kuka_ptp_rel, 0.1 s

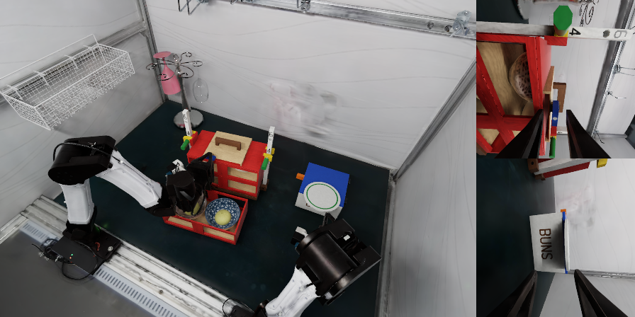R joints -33 108 19 71 -54 -99, 353 -364 78, 90 39 -19, 21 -2 98, 58. L joints -57 108 44 63 -66 -93, 349 47 182, 99 15 0, -1 6 100, 34. Camera -134 -299 817, 61 30 -73, 44 -90 0

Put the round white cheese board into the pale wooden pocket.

R: PTP_REL {A1 -0.05, A2 0.06, A3 -0.04, A4 -0.10, A5 -0.06, A6 -0.09}
R: GRIP(59.2)
L: PTP_REL {A1 0.00, A2 0.21, A3 0.14, A4 0.17, A5 0.18, A6 -0.73}
L: GRIP(34.4)
